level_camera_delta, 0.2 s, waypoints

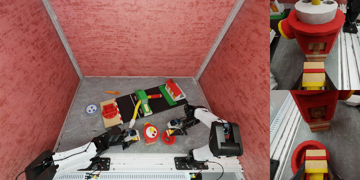R 245 800 287, -73 64 -22, -19 12 97, 30. L 14 792 245, 85 47 23, 26 1 -97, 31. Camera 886, 1 78 63, 100 -1 0

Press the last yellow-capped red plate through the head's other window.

R462490502506495527470 L501497502500501499469
